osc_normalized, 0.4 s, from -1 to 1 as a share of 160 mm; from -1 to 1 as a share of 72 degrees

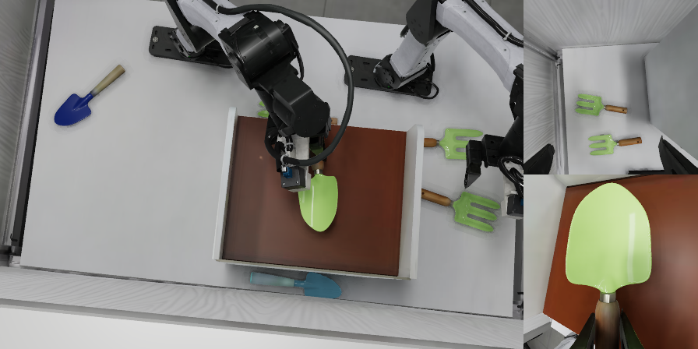R 286 68 384, 39 46 -80, 23 -89 -40, 21. L 274 389 321, 48 -1 -88, 0 -100 1, 92. Camera 484 9 1367, -15 -2 -99, -16 99 0

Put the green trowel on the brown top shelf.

[0.000, 0.000, -0.003, 0.000, 0.000, 0.000, 1.00, 0.000, 0.000, 0.000, 0.000, 0.000, 0.000, -1.00]
